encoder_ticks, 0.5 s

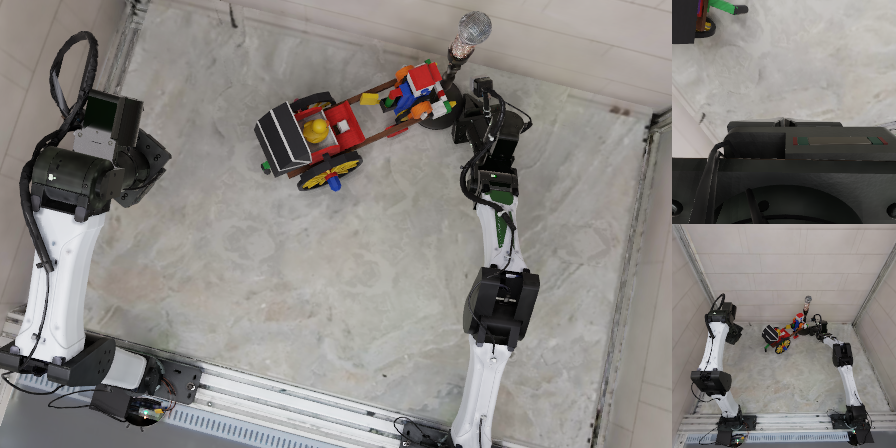R joints 6 161 127 5 -15 -9, 707 -183 13, 81 36 -47, -41 91 -1, 0. L joints 1 103 120 -90 -3 -63, 367 316 286, 29 5 -96, -85 47 -23, 0. Camera 236 -15 1139, 13 3 -99, 24 -97 0
2112,3878,3496,2100,1873,1944,0,2057,3217,3415,1020,2018,1334,0

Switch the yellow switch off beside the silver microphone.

2120,3868,3478,2100,1866,1945,0,2057,3217,3415,1020,2018,1334,0
